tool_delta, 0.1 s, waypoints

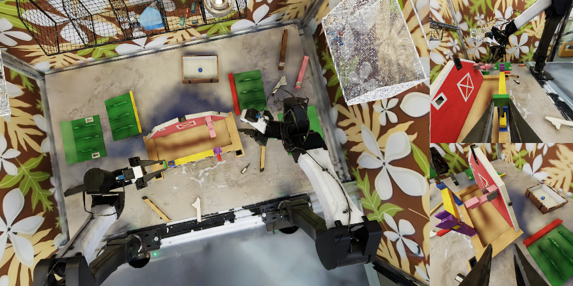R 95 712 117, -80 56 21, 32 10 94, 31. L -169 686 -18, 96 3 29, 29 2 -96, 23. Camera 867, 0 100 8, 100 0 0

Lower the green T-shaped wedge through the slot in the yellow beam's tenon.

R500500500500500500500 L491504502498500499477
